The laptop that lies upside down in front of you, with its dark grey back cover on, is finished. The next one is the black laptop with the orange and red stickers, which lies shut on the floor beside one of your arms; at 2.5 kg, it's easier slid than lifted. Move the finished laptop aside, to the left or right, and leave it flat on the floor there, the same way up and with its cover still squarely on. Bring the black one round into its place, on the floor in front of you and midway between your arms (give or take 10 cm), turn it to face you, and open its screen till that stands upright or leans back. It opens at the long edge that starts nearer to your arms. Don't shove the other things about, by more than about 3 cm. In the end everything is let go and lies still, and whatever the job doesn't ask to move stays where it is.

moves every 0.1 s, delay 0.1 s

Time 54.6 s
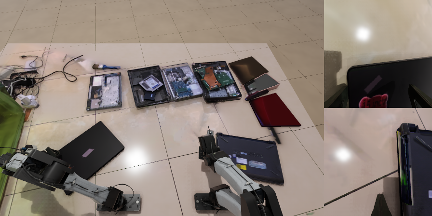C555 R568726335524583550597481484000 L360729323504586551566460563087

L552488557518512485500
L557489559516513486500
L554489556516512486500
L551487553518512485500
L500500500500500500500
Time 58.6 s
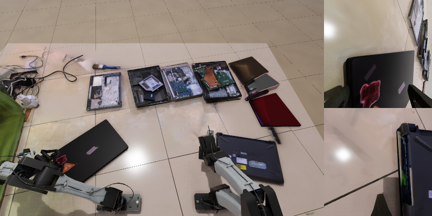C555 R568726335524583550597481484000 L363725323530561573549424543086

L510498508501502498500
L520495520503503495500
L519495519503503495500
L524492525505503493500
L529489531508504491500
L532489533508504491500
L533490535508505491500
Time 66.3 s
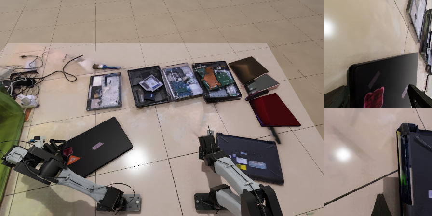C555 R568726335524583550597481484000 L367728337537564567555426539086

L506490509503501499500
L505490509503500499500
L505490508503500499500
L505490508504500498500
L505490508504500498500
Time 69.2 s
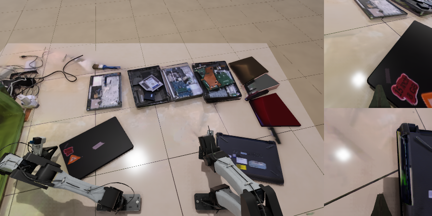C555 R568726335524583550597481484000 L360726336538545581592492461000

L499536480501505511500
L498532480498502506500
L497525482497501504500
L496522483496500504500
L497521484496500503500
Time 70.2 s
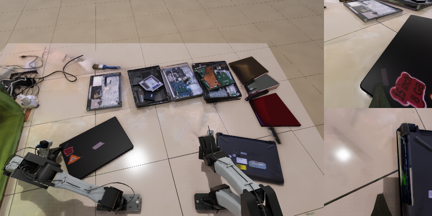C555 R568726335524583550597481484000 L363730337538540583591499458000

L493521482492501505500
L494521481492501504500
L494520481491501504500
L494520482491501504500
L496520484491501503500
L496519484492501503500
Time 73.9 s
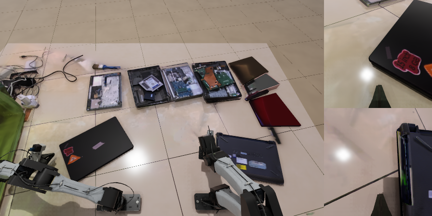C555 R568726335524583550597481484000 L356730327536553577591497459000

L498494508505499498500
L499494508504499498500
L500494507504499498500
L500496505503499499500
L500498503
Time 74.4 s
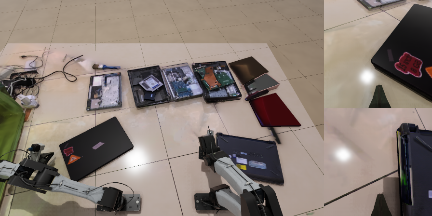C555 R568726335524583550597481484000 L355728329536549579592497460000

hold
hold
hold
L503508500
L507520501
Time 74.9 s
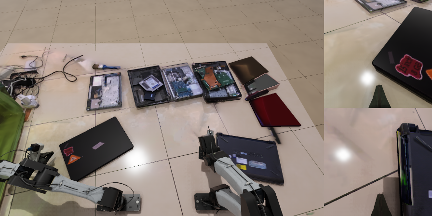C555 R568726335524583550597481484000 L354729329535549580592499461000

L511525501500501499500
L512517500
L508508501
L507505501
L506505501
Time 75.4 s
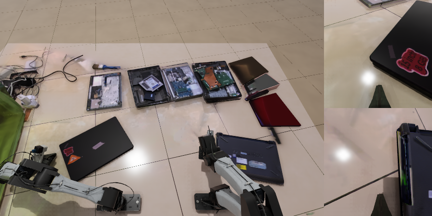C555 R568726335524583550597481484000 L356734329535549580592499461000

L506504501
L506504501
L505503502
L504502502
L502501502
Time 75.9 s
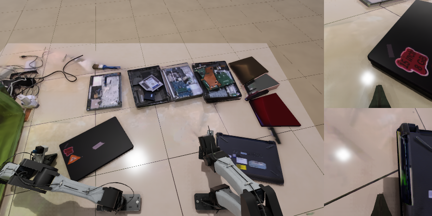C555 R568726335524583550597481484000 L357735329536548580592498460000

hold
hold
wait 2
L504500502500501501500
L507500504501501502500
L508498505
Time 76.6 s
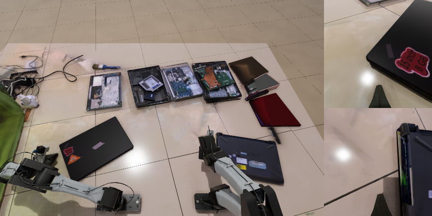C555 R568726335524583550597481484000 L358735330536546581592498461000

L509497505499502502500
L509498505497503502500
L510498505496503502500
L510498504496503501500
L508498502496503501500
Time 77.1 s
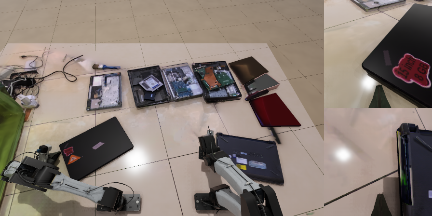C555 R568726335524583550597481484000 L361735333536544582592500460000

L505498500496502501500
L503498499495502502500
L503498499495502501500
L504498499495502501500
L503498499495502502500
L503498499496502502500
L503498499497501501500
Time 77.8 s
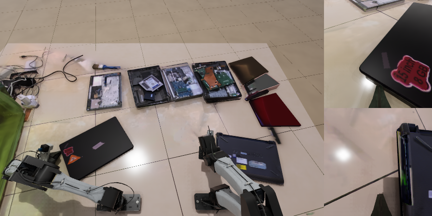C555 R568726335524583550597481484000 L361735333537546581591501458000

L502498499
L502498500
L502498500
L502498500
L501499500
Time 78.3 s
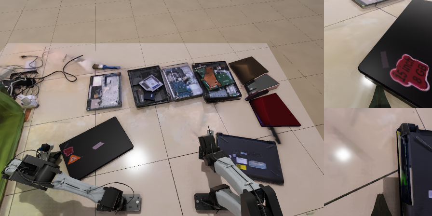C555 R568726335524583550597481484000 L361735333537548580591501458000

L501499501
L501499501
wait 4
L509498508501501497500
L517497515502502495500
L522496520503503493500
L527495524504504491500
L529495527504505491500
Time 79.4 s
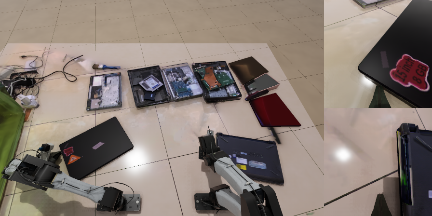C555 R568726335524583550597481484000 L361735333536549580591501459000

L531494531504506491500
L535495535504508492500
L538495538504509492500
L543495544504511492500
L547496548504513492500
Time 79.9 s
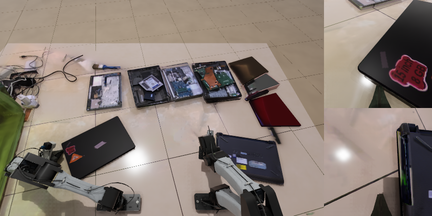C555 R568726335524583550597481484000 L365735335539548578590499456000

L500500500500500500500
L500500500500500500500
L497500497
L498500498
L509500507503502496500
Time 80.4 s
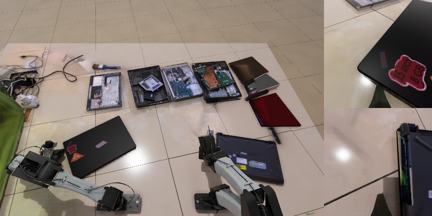C555 R568726335524583550597481484000 L365735336540549578589498455000

L521500518505504494500
L529499524506505492500
L539499534506508491500
L548498545506512492500
L550498547506513492500
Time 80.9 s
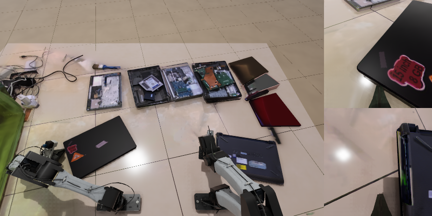C555 R568726335524583550597481484000 L367735336540548578589498455000

L500500500500500500500
L500500500500500500500
L497500497
L497500497
L508500506502503495500
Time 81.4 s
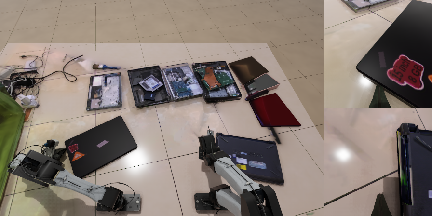C555 R568726335524583550597481484000 L367734337541549577589498454000

L519501517505505492500
L526501524507506491500
L533502531508507489500
L534502532508507489500
L533503532507506489500
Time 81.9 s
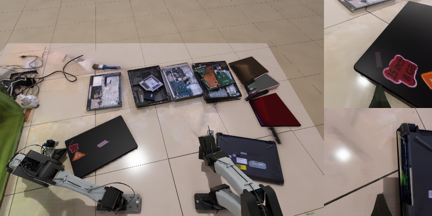C555 R568726335524583550597481484000 L369733337544548576587496451000

L531505531507506490500
L531506530506506490500
L532506531506506491500
L533507532505507492500
L536507534505508492500
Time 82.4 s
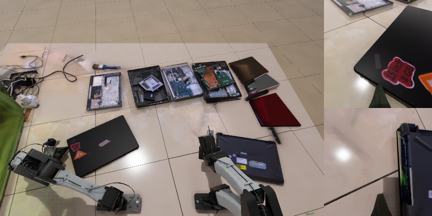C555 R568726335524583550597481484000 L371732339545545577587496451000

L537508535504510493500
L539509536504511494500
L500500500500500500500
L500500500
L498501499
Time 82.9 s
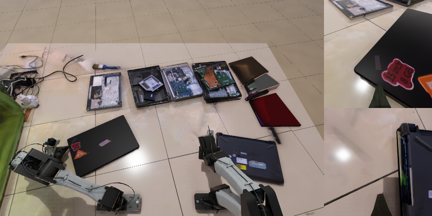C555 R568726335524583550597481484000 L371731339545544577587496451000

L498501499
L498501500
L497502500
L497502501
L495504500499501499500
L490510497495501495500
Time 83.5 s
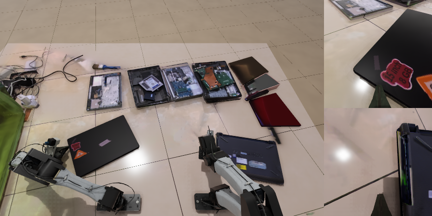C555 R568726335524583550597481484000 L372731338547544577587493451000

L484517496493501494500
L481524495494500497500
L484520494497499500500
L486513495
L486509496
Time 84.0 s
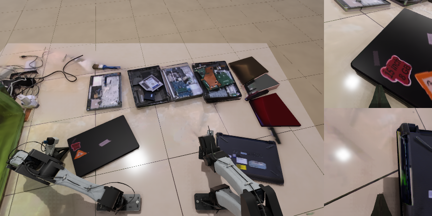C555 R568726335524583550597481484000 L371734338553547571584482449000

L486508497501498502500
L487508497501498502500
L487509497501497502500
L490508498
L492504498
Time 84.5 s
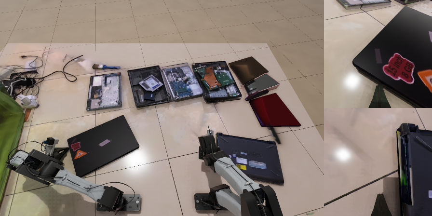C555 R568726335524583550597481484000 L370735338552547571584483449000

L493501498
L495501498
L497501499
hold
hold
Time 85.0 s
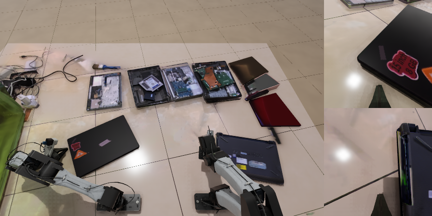C555 R568726335524583550597481484000 L368735337551547572585483450000

L504501502501501501500
L508501505502502502500
L511501504
L514501504
L516501502498504501500
L517501503497505501500
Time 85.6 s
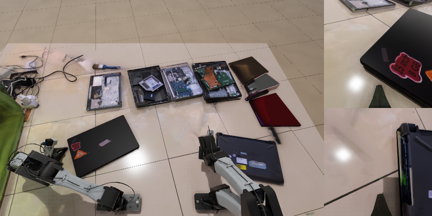C555 R568726335524583550597481484000 L368735339548543576587487452000

L519502503496506500500
L521503504495507499500
L522504505495507499500
L520504504495507500500
L519503503495507500500
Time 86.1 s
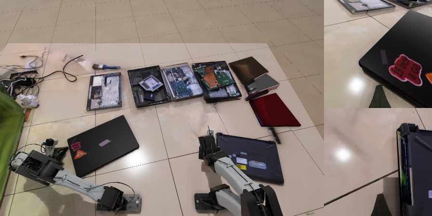C555 R568726335524583550597481484000 L369735340549542577587486452000

L518503502494507500500
L517503502495507501500
L517503502495507501500
L517503502495507501500
L514503501495506501500
L514503500495506501500
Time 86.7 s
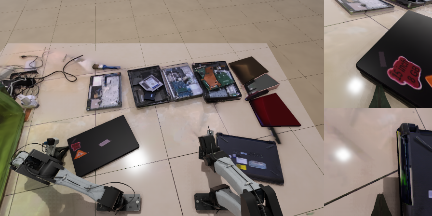C555 R568726335524583550597481484000 L370735340549543576586487451000

L513503500495505500500
L513503501496504499500
L513503501496504497500
L513503501496504497500
L513503501496504497500
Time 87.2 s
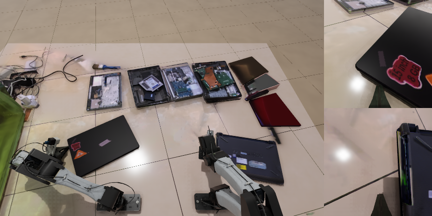C555 R568726335524583550597481484000 L370735340549545575586489450000

L513503501496504497500
L513503501496504497500
L513503501496504497500
L522501509497506494500
L531499517497508492500
L538499521497510491500
L545500525497511490500
L547501525497512490500
L550501527497512490500
L546500526498511490500
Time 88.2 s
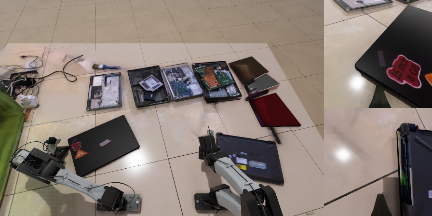C555 R568726335524583550597481484000 L372735341551547572585488448000

L543501523498509490500
L546501525499510490500
L551501527499511490500
L558502531499513490500
L500500500500500500500
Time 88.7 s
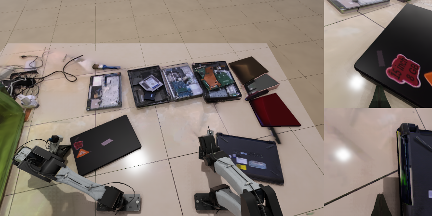C555 R568726335524583550597481484000 L373735342552548570583490446000

L500500500500500500500
L499500499
hold
hold
L498500502
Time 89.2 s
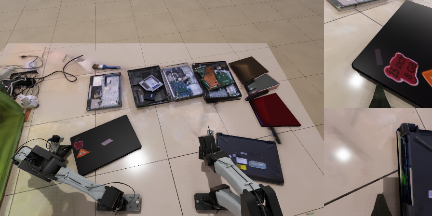C555 R568726335524583550597481484000 L374735341553550569583489445000

L498500502502499498500
L498500502503499499500
L498500502503499499500
L498500502
L498500502
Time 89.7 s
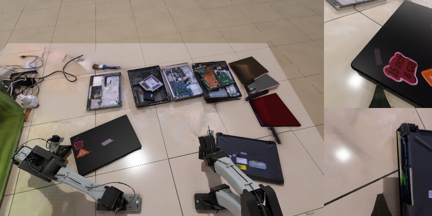C555 R568726335524583550597481484000 L374735341554549569582488444000

L498500502
L498500502
L498500502
hold
hold
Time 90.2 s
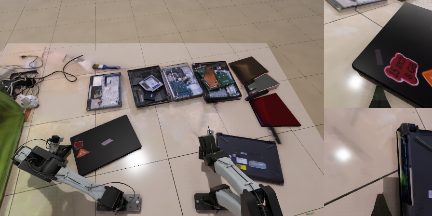C555 R568726335524583550597481484000 L374735342554548570582488445000

hold
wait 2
L513500503497503496500
L527499505494507492500
L536501506493508490500
L546503506492510490500
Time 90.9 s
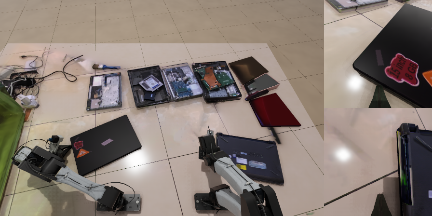C555 R568726335524583550597481484000 L374735342554547570582487445000

L547503506492510490500
L548502506493510490500
L549502506492511490500
L550502505492511491500
L551502505492512491500
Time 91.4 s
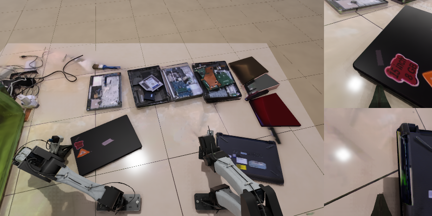C555 R568726335524583550597481484000 L375735342553545571583488446000

L552502505491512491500
L552502505491513492500
L553502505491513492500
L554502505491513492500
L555502505490514492500
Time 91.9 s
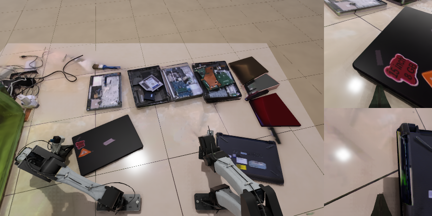C555 R568726335524583550597481484000 L377735342553544572583488446000

L556502505490514492500
L556502504490514492500
L557502504491514492500
L557502504491513492500
L558501504491513492500
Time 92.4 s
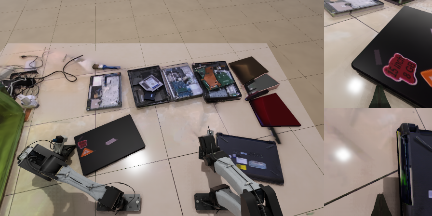C555 R568726335524583550597481484000 L380735343554544571582489444000

L559501503491514492500
L559501503491513491500
L559501503491513492500
L559502502491513492500
L560501502491513492500
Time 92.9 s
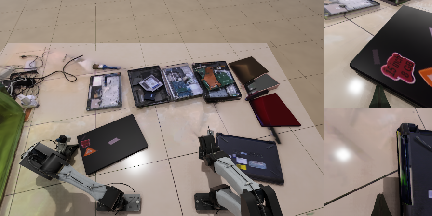C555 R568726335524583550597481484000 L384735343555544571581491442000

L561501501491513491500
L562502501491513491500
L500500500500500500500
L500500500500500500500
L503500501
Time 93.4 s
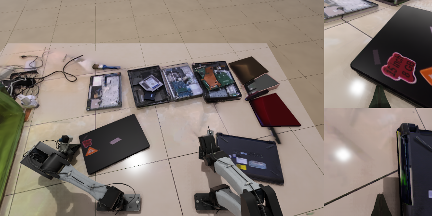C555 R568726335524583550597481484000 L386735344555543572581492443000

L504500499
L504500499
L503497499495503500500
L502494499490506500500
L504495500491506501500
L505495501495504502500
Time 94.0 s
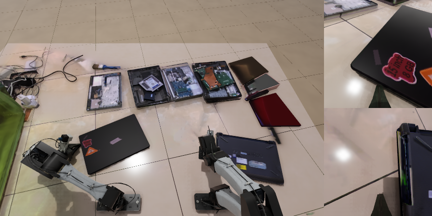C555 R568726335524583550597481484000 L386735344558546567579489440000

L517493504496504497500
L529491507495506493500
L538492509494508491500
L547493511493510488500
L549493512494510488500
L549493512494509488500
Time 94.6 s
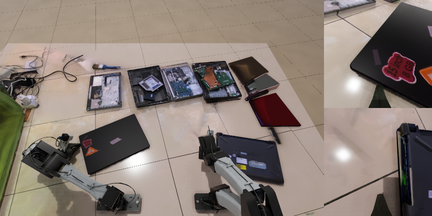C555 R568726335524583550597481484000 L387735345559547565578487439000

L548493512495508489500
L546494511496508490500
L547493512496509491500
L549493513496510491500
L500500500500500500500
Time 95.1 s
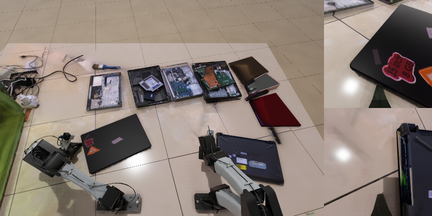C555 R568726335524583550597481484000 L388735345560546566578486439000

L500500500500500500500
L503500501
L503500501
L516493505499503498500
L528487509498506496500
L538488511497508494500
L547489513496509491500
L549489514497510491500
L551489516497511492500
L549489515497510492500
L500500500500500500500
L500500500
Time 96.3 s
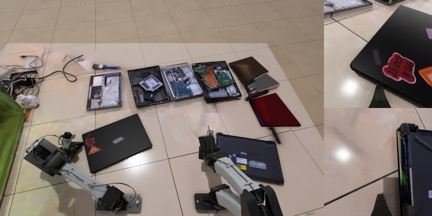C555 R568726335524583550597481484000 L389735347561545565577485438000

L502499501
L503499501
R500491500500499500540 L517495506500504498500
R499482500500499500540 L531491511500507498500
R498481503502499500540 L529491511500506499500
R493480508503495501523 L540491514500508496500
R490486503500491501513 L552491519499511492500
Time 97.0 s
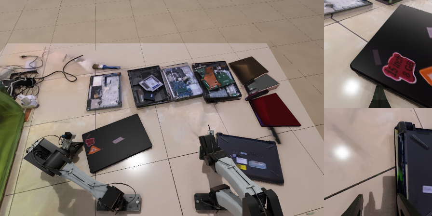C555 R569724334525584548597480484058 L389735347560546566577488438000

R487489501498487502500 L557491522499512491500
R483491502498485503500 L562491524499514492500
R481493501497484503500 L562490524499514492500
R500500500500500500500 L500500500500500500500
R500500500500500500500 L500500500500500500500
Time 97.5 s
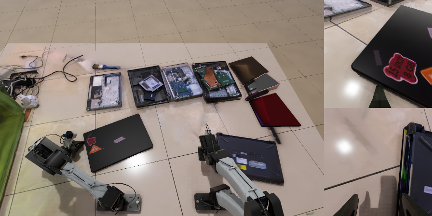C555 R566723332519587546598480498061 L391735349561545565576489436000

L498500498
L498500497
L498500497
L499500497
L499500496
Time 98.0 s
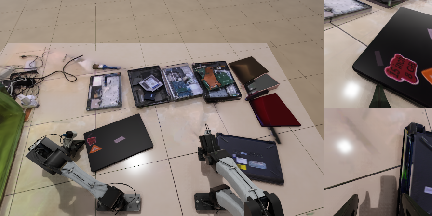C555 R566723332519587546598480497061 L391735349562543566576488436000

L499500496
L511498500500504504500
L523497504501507507500
L533496505500508503500
L541496507497509497500
L541497508496509494500
L542497508496509494500
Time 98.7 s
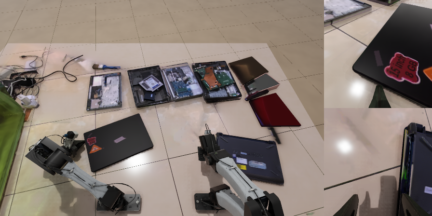C555 R566723332519587546598480497061 L391735349559545567576495436000

L544497509496509494500
L545497510496510494500
L547496511496511494500
L548496512496511493500
L550496513496512493500
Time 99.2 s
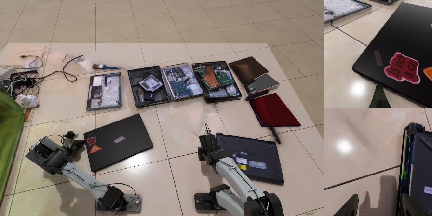C555 R566723332519587546598480497061 L391735350559545567576496435000

L553496514496512493500
L555496515496512493500
L555496515497512493500
L500500500500500500500
L500500500
